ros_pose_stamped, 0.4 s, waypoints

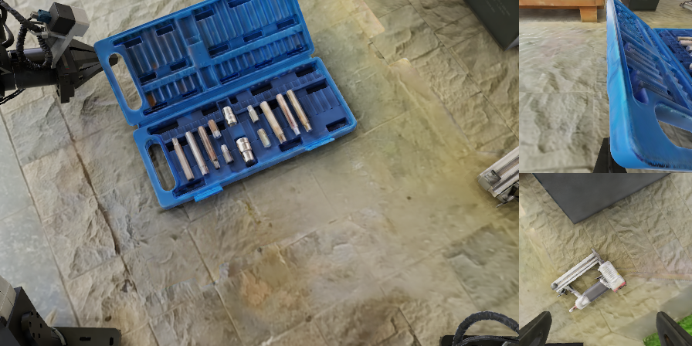R 277 -482 322, 48 -2 -87, -3 -100 1, 94. L 444 273 40, 38 -84 -38, -91 -42 2, 0. Camera -1 -2 716, 35 4 -94, 2 -100 -4
right_pose: {position: {x: 0.2774, y: -0.4816, z: 0.3222}, orientation: {x: 0.968, y: -0.011, z: 0.250, w: 0.007}}
right_gripper: {position: 0.0940}
left_pose: {position: {x: 0.4435, y: 0.2729, z: 0.0403}, orientation: {x: 0.703, y: -0.444, z: 0.464, w: 0.306}}
left_gripper: {position: 0.0000}

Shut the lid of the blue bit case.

right_pose: {position: {x: 0.2774, y: -0.4814, z: 0.3224}, orientation: {x: 0.968, y: -0.011, z: 0.251, w: 0.007}}
left_pose: {position: {x: 0.4116, y: 0.2603, z: 0.0936}, orientation: {x: 0.707, y: -0.442, z: 0.461, w: 0.304}}
